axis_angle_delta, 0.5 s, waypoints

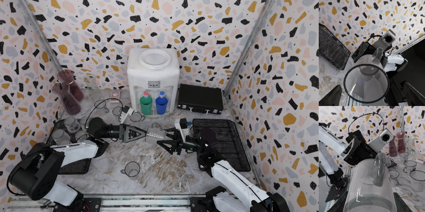R 220 -70 260, 26 97 -1, 93 -25 -27, 65. L 231 8 262, -7 -99 11, -51 13 85, 97. Camera -127 -31 872, 65 -3 -76, -1 -100 4

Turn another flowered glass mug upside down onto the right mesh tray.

right position: 5.2 -12.0 0.3; rotation: -0.30 0.52 -0.80 30.2; gripper: 4.8
left position: 4.6 0.3 -5.9; rotation: 0.72 0.05 0.69 19.2; gripper: 9.8
